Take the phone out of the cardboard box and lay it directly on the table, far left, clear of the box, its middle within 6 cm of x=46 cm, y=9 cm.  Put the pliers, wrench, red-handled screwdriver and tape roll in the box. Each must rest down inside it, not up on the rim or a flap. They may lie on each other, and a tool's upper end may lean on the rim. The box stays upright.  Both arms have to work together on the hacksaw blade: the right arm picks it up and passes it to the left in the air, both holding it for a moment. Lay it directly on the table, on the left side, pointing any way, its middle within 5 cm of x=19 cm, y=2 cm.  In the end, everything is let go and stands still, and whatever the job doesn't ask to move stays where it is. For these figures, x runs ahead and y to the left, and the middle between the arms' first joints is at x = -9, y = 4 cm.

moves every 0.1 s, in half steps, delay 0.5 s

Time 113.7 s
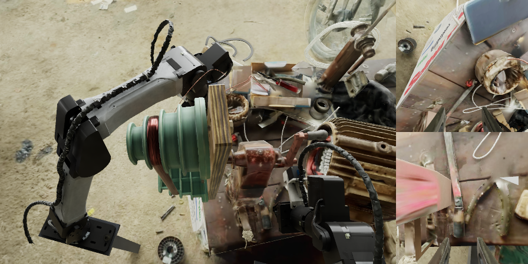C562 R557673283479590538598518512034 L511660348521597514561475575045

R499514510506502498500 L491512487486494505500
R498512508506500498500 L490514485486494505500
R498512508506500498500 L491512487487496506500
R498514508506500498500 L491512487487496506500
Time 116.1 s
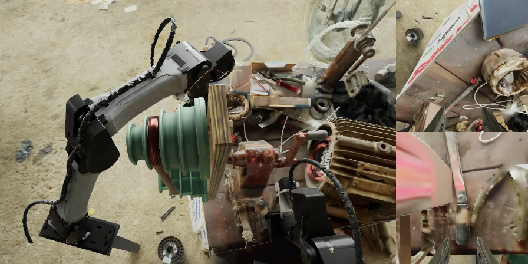C562 R555681281480589540598517511034 L511661346519598506557484581045

R493522507
R491516508500498500500
R493514507
R493516504497498499500
R494518502
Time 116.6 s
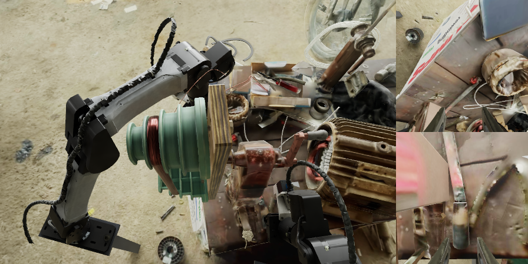C562 R555686280480591537598517510034 L511661346519598506557484581045

R494518502
R494514502498498501500
R497508502
R497504502
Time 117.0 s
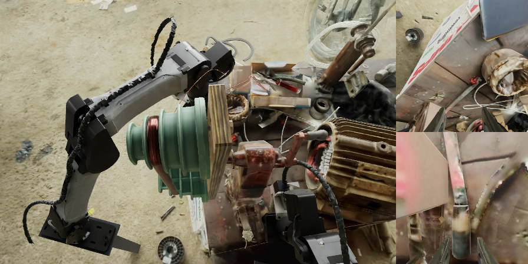C562 R555689281480591536598517512034 L511661346519598506557484581045

R497502502
R497502499
R496502498
hold
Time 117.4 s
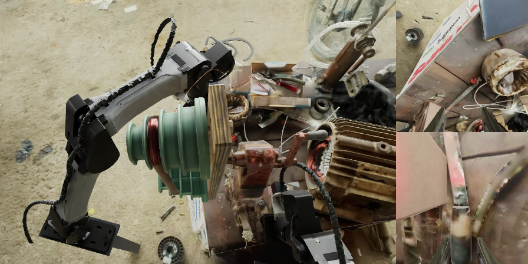C562 R554691281479591535598517513034 L511661346519598506557484581045

hold
hold
R499502498499500498466
R500500500500500500466
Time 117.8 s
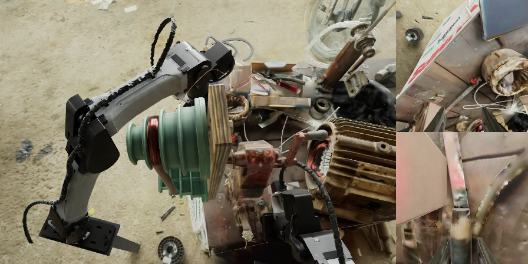C562 R554691281479591536598517513034 L511661346519598506557484581045

R500500500500500500477
R500500500500502500477
R500500500500502500477
R506492484494504499490
R512486468487506499490
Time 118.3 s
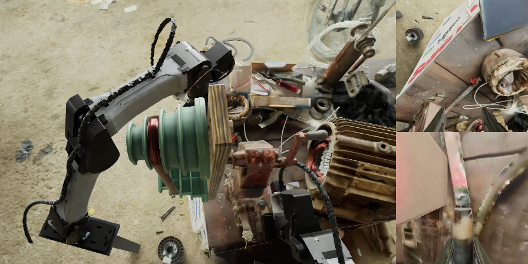C562 R554692281479591535598517513024 L511661346519598506557484581045

R518462483494512502490
R519438504503516505490
R516442513506514506490
R511434534515502504490
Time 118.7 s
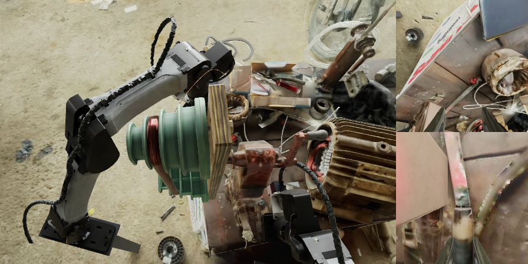C562 R554692281479591535598517512024 L511661346519598506557484581045

R509430545518492502490
R509418559524486500490
R504434548519486499490
R501440555517474496490
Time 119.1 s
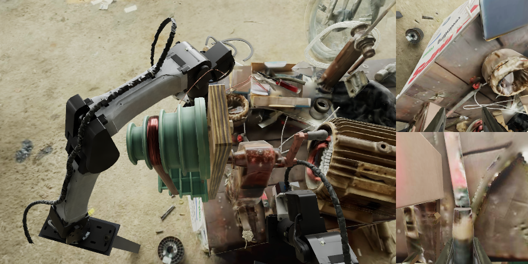C562 R557686280482591536598518506024 L511661346519598506557484581045

R499442566514464493490
R498444576512456489490
R493450579514450488490
R490460572514446488490
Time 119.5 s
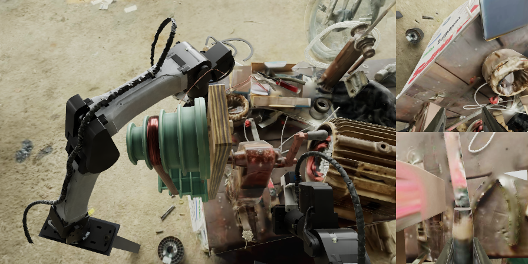C562 R559677287481588543598517508024 L511661346519598506557484581045

R491464569514444488490 L497500499
R494468567512444489490 L501500494497498502500
R495472564510442491490 L503500491496496505500
R498478562510444493490 L520498491497498502500
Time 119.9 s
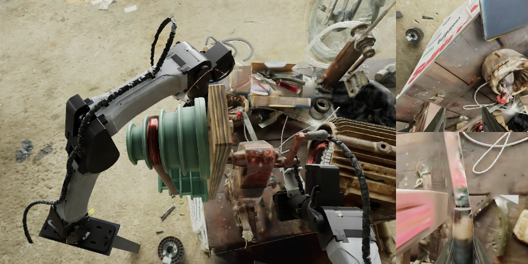C562 R559674295478590538596513524024 L511661346519598506557484581045

R499480556508446494490 L535502491
R499482537508460497490 L532514493
R500482532506466498490 L531532489496500508500
R499482527504472499490 L525540488494500509500
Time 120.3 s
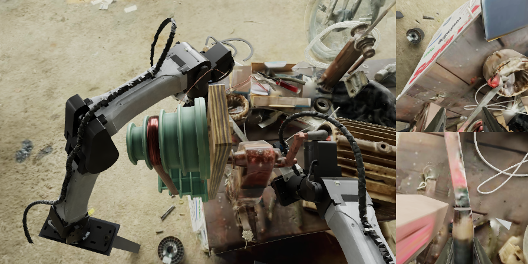C562 R559672304475591532588508547024 L511660346519598505556485581045

R502484532503476501490 L528536491496500508500
R500486529503480501490 L528530495496500505500
R500486517502484503490 L521530495497500507500
R497484514502486503490 L520532494497500507500
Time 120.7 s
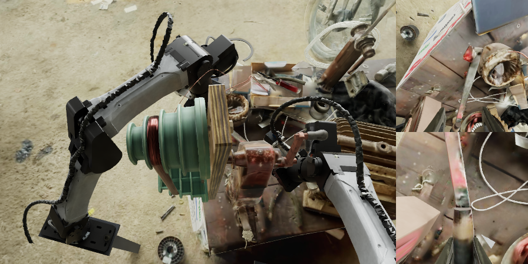C562 R559672311472592528577504564024 L514656346522597508555481581045

R498484516502486503490 L522532493497502507500
R499484520502486503490 L527532494496502505500
R499486520502486503490 L530532494496502505500
R500486514503488505490 L523534494497500507500
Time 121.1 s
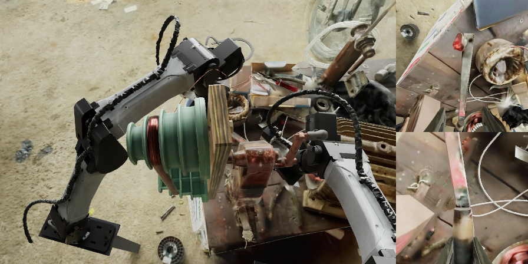C562 R560672316472593525570502571024 L517656345522597508555481581045

R498484508502492506490 L517534493496500508500
R496484505502494506490 L512534492496500508500
R494484506502496506490 L509534496496500508500
R493486504502496506490 L509534496496500508500
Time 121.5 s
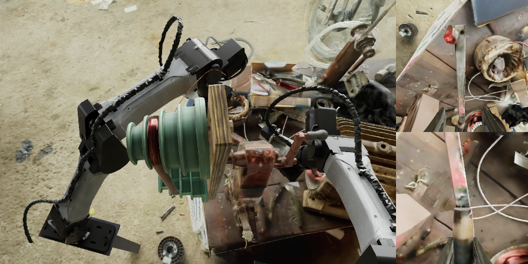C562 R561672318472593524567501575024 L519656345523597508556480581045

R495486503502496506490 L509534496496500508500
R495488503502498506490 L509530496496500505500
R497492502 L505520497
L502504499
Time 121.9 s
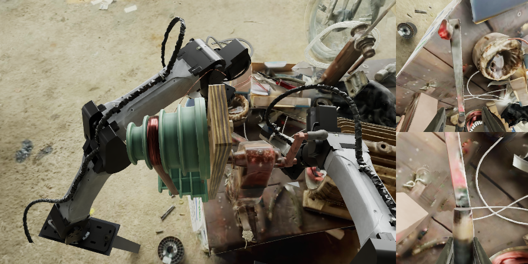C562 R561672319472593524565500576024 L520656345523597508555480581045

hold
hold
hold
hold
